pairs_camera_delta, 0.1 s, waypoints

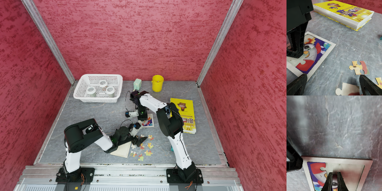R -6 173 949, 2 67 74, -9 -74 67, 8. L -8 250 889, 77 -11 63, 55 62 -56, 93. Camera 866, 1 -63 -78

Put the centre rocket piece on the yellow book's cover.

R: position x=+0 y=-8 z=-9 rotation rx=+1.1 ry=-0.3 rz=+0.4 grip=-8 | L: position x=-2 y=+8 z=+4 rotation rx=-2.1 ry=-1.2 rz=+1.3 grip=+1
